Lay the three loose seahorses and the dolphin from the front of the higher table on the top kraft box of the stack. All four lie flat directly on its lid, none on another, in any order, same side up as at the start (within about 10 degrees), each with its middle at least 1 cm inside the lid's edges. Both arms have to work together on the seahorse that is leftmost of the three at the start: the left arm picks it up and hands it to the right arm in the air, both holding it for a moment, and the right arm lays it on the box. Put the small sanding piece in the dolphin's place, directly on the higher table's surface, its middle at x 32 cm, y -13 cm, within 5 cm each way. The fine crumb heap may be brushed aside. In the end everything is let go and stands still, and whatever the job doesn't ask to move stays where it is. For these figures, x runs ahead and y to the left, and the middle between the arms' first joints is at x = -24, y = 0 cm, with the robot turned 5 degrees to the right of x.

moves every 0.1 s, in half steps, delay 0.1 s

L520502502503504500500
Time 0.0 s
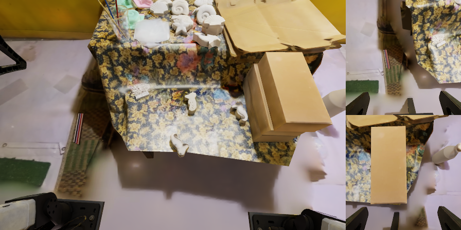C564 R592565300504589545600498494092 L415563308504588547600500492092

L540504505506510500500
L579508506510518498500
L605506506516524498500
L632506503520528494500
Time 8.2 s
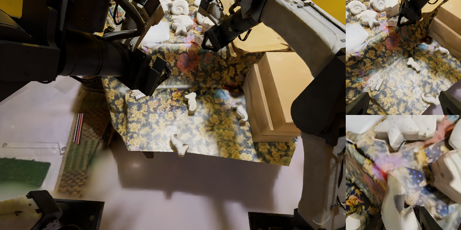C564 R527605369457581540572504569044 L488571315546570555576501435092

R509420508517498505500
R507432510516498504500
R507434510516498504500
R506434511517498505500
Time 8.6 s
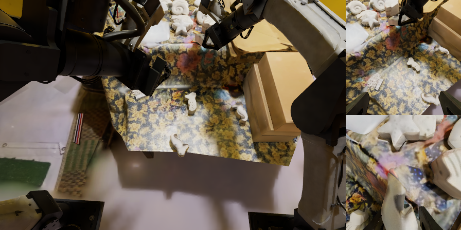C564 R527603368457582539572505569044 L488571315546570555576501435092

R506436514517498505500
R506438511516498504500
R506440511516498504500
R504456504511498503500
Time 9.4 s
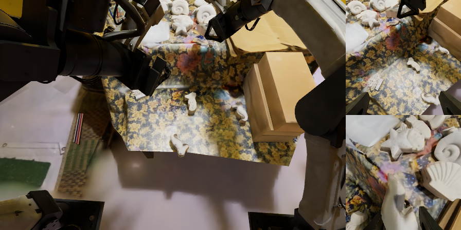C564 R528595369456578545572500570044 L488571315546570555576501435092

R499506499
R501508499
R500508500
R501508499
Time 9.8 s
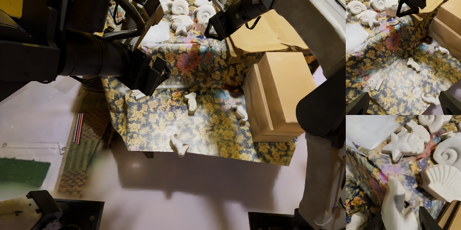C564 R528594370455577545571500570044 L488571315546570555576501435092

R500510497
R500508497
R500508497
R500506497
R501506499
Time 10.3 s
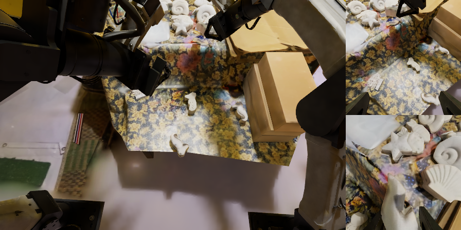C564 R528595370455577545571500570044 L488571315546570555576501435092

R501504499
hold
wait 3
R517494491500496500500 L503512494496492504494
R535488483501492499500 L505526489489482509494
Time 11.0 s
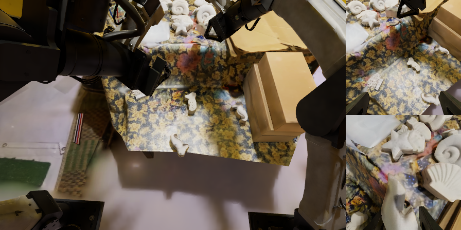C564 R528595369455578544571501570044 L488571315546570555576501435091

R568474468504484498500 L509552479476464516488
R593462454507478498500 L509574476465448522488
R616458439510470498500 L511590474455432524488
R627458433513462498500 L511594474452418521488
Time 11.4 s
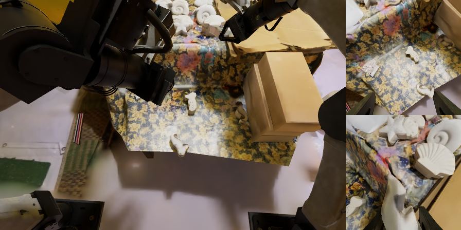C564 R541592363454578542568501573044 L491580309530582548584501446075

R630470427513458498500 L515596473451412514488
R628480428516454498500 L518596470451408508488
R623486431517452500500 L522598465446406502492
R618486436520450499500 L526600458443406496500
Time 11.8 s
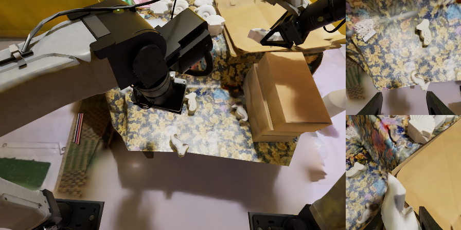C564 R567587350449579536557500582044 L493596304501596528598504483057

R593492454518454501500 L530602448437408488500
R572502480520458502500 L530604443434410482500
R531540502504468504500 L527594443437416479500
R502566516490478505500 L517592444440422479500
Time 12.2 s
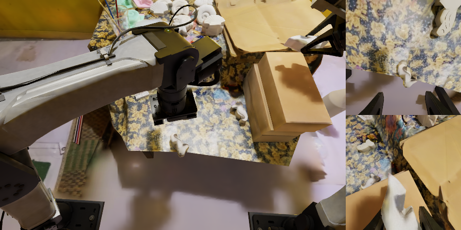C564 R585583339444577530543496590044 L499611298501600501597499524055

R491556519490486505500 L506580447447440486500
R491536516493492504500 L499566452454454490500
R490520513497494503500 L495544462466470495500
R490518513497496503500 L489530471475480501500
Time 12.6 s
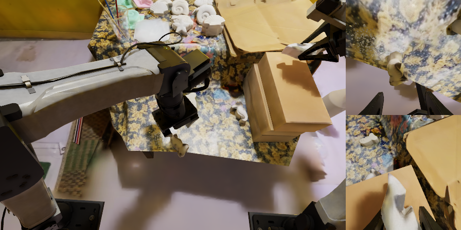C564 R586589340442577525538499593044 L503620293514598485586496551055

R489532512496496504500 L487522479483488503500
R489544512496496504500 L484522485485492505500
R490552507494496503500 L483524486487494505500
R489556500492498506500 L481524488489496506500
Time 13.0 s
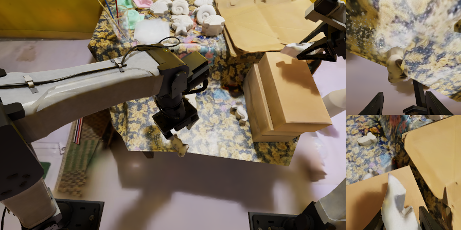C564 R585591341442577525537498593044 L503621292516597481583497555055

R490540499493498504500 L484520488490496505500
R490522496494498503500 L490512493494498503500
R490510499 L496506496
R490510499
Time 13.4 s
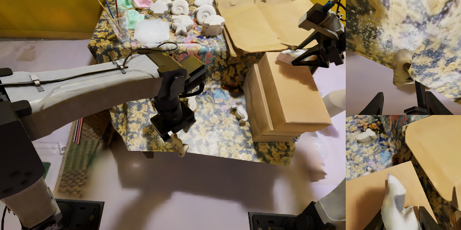C564 R585595341441577523537500593044 L501623290515596477582501557055

R490510499497498503528
R490510499497498503528
R492508500497498503516
R494508500
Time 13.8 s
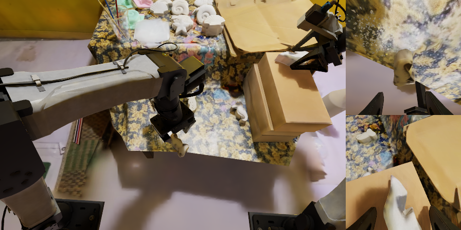C564 R585596341441577523537501593071 L501624290515596477582501557055

R497506500
R500508500
R500506500
R500506500
R500506500
R500506500
R500506500
R500506500
R500506500
R500506500
R500506500
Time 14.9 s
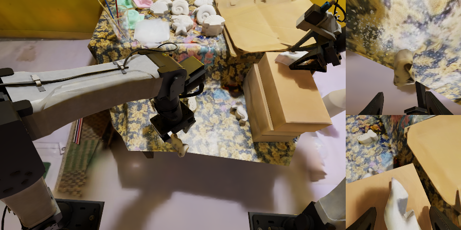C564 R584596341440577522536501593071 L501624290515596477582501557055

hold
hold
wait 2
L499516499500498500500
L496530496500496500500
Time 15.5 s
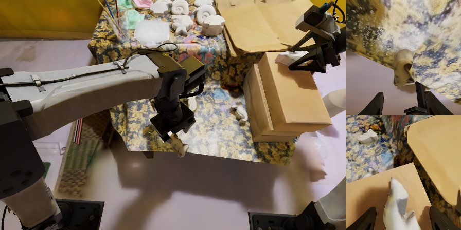C564 R584597341440577522536502593071 L501624290515596477582501557055

L494538495
L496536496
R504482498504500498500 L499534499
R511464497510500498500 L499534499
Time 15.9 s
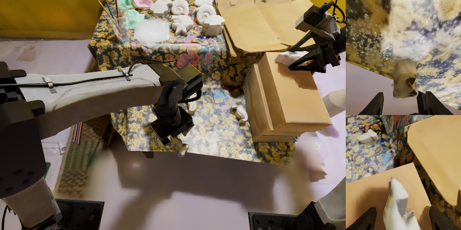C564 R584597341440577522536502593071 L501630290515596477582501558055

R517440497516500498500 L500532500
R521418498523500497500 L497530500
R505420489525506496500 L500518500
R485432472523512499500 L499508499
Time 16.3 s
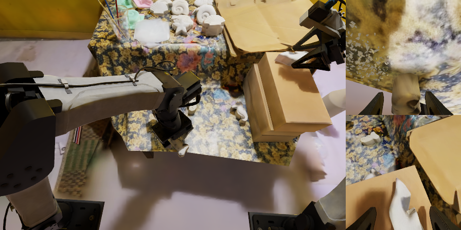C564 R584593340439576523535499594071 L500636290515596477582501558055

R442450434516522504500
R408460411510532510500 L501500501
R378476390502538516500 L501498501500498500494
R369490385496542521500 L501500501500498500494
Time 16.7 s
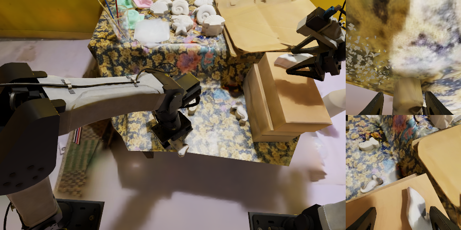C564 R575591332442572537542488590071 L500637290515596477581502558054

R375508385491548524500 L501500501500500500488
R385522389489552523500 L501500501500500500488
R392530393488556522500 L501500501500500500488
R399536397488558522500 L501500501500500500488
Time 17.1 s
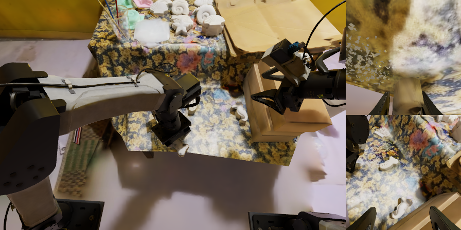C564 R550594312441565548554488583071 L500637290514596477581502558038

R407538404489562520500 L501480501500500500488
R414540413491568519500 L503462503500500500488
R434536433495570517500 L519428518501510499494
R453528453499572516500 L542398540505518494494
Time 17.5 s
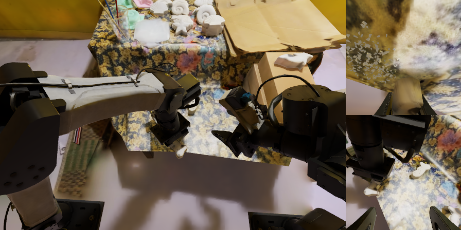C564 R526602291441561552564496577071 L499635288511596474581506558031

R481514482505568513500 L563392559508530488494
R496500499507562513500 L565406562508538488504
R516492518507550510500 L554434551507536490500
R523486525509538508500 L541452541507530490500
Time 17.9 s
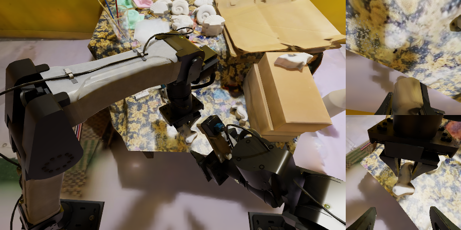C564 R516608281450561561577499564071 L507619296509596472587505549031

R523480525509528508500 L523468525507520493500
R516482518507520507500 L513480515505514494500
R513482515506516505500 L506486508504508496500
R512482514506514505500 L502488507503506497500
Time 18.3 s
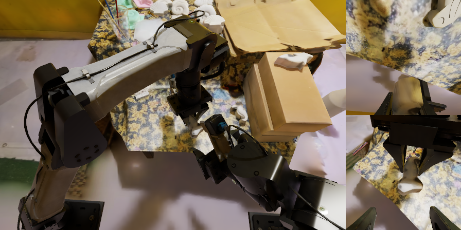C564 R518608283455560567583499556071 L511616299509596472591503541031

R509484511504510504500 L502488507503506497500
R506486508504506504500 L503488506504504496500
R502486504 L503490506503504497500
R500490503 L499494504
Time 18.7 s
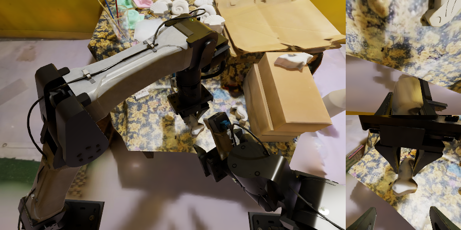C564 R519607284458558570585499552071 L511615299509596473592502539031

R499494501 L499494504
hold
hold
hold
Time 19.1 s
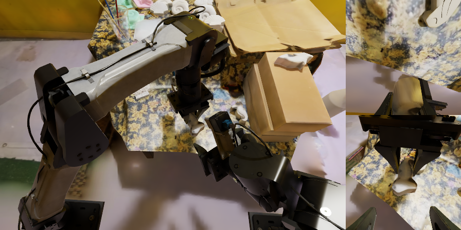C564 R519606284458557570585499552071 L511614300510596473592501539031

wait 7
R492504514500502500500
R487510529500504500500
R480528542
R476536549
R477534542
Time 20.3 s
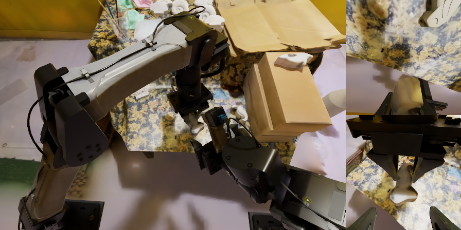C564 R517608289458556572587501550071 L511614300510596473592501539031

R481528532498496496500
R486514517
R492506509
R495502506500498497494
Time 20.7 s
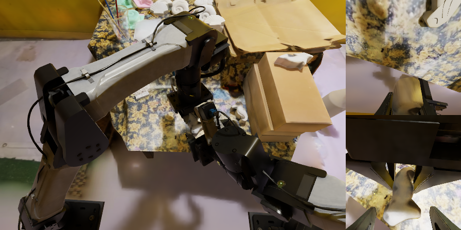C564 R514612294459556572587501550071 L511614300510596473592501539031

R495500506500498497494
R495500506500498497488
R497500506500498497488
R499502504500500497488
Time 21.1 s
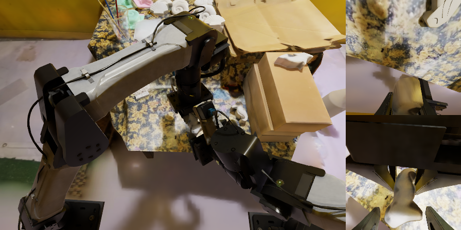C564 R514612294459557571587500550058 L511614300510596473592501539031

R499504501499500499488
R499502501499500499488
R500502500500500500488
R500502500500500500488
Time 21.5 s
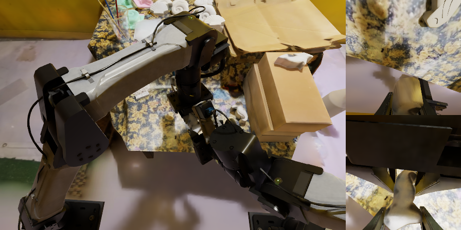C564 R514612294459557571586500550044 L511614300510596473592501539031

R500502500500500500494
R500502500500500500494 L501500499500500500522
R500502500500500500494 L501498499501500499522
R500500500500500500504 L501498499501500499513
